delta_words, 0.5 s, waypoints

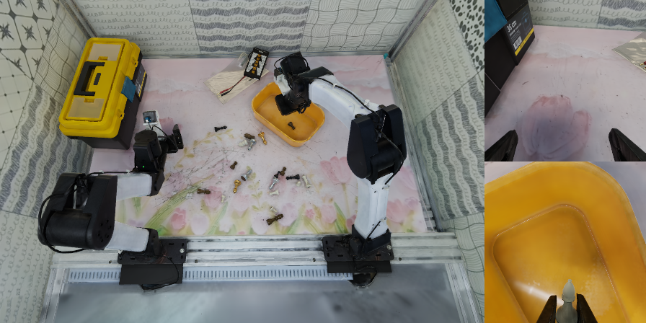R 140 778 500, -11 95 29, 91 -1 41, 17. L -274 762 410, -9 44 89, 100 0 10, 84. Camera 838, -1 93 36, 100 2 0

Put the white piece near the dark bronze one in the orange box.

R left 2 down 27 away 3 cw 1 tipleft 1 close 17 L right 0
